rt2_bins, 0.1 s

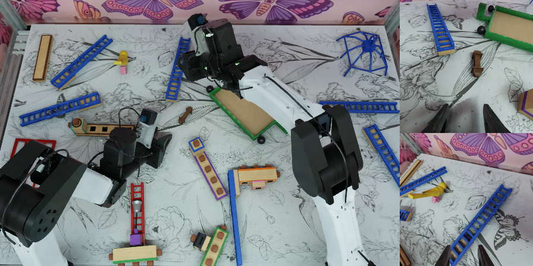R 535 40 114, 53 58 -62, 50 -80 -32, 31. L 368 104 24, 72 -48 -50, -50 -86 11, 43. Camera 3 2 866, 40 0 -92, 0 -100 0

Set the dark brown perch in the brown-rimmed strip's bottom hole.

0 128 128 128 128 128 128 166 133 124 126 128 126 127 137
